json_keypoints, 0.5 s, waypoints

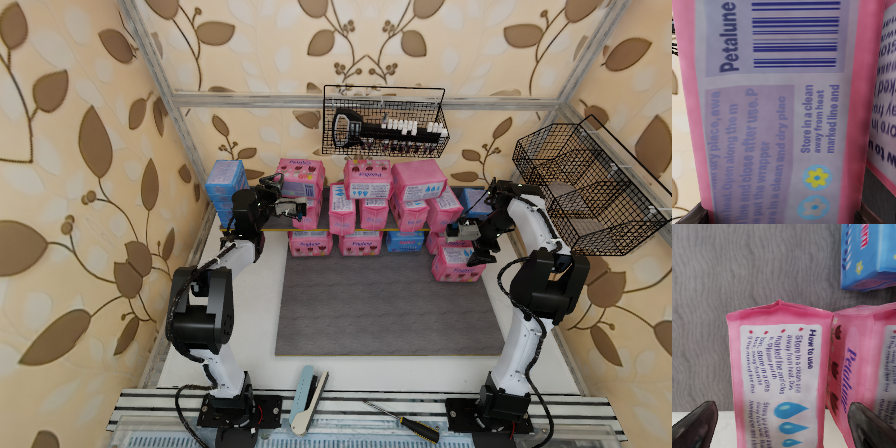R 405 -319 134, 2 29 -96, 100 0 2, 92. L 539 236 277, 94 -35 -1, 0 2 -100, 66. Camera -123 69 882, 64 1 -77, 1 -100 0
{"right": {"points": [403.3, -353.0, 249.2, 349.4, -318.6, 133.3, 461.4, -318.7, 135.2]}, "left": {"points": [426.6, 278.6, 278.1, 538.8, 237.1, 234.3, 538.9, 235.5, 320.3]}}

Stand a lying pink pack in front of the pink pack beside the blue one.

{"right": {"points": [378.9, -349.4, 265.0, 320.8, -287.8, 163.0, 432.7, -299.6, 154.5]}, "left": {"points": [421.1, 278.7, 288.7, 533.3, 236.6, 265.3, 533.3, 235.9, 310.7]}}
